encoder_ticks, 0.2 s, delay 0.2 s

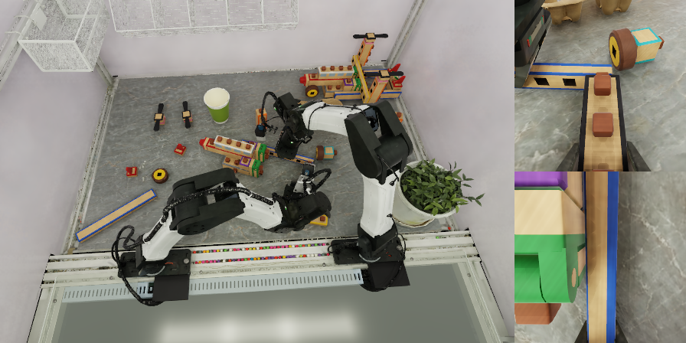R joints 28 114 73 -38 -9 -39, 339 -87 19, 9 25 -96, 93 -37 -1, 15. L joints -78 126 67 16 -49 -37, 219 -150 35, 83 -32 -45, -35 -94 2, 31. Camera -163 7 844, 47 -1 -88, -6 -100 -2
2369,3343,2883,1617,1940,1605,15,1155,3479,2810,2231,1486,1631,31

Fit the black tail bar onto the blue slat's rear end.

2369,3342,2884,1623,1942,1586,0,1157,3495,2807,2235,1480,1631,0
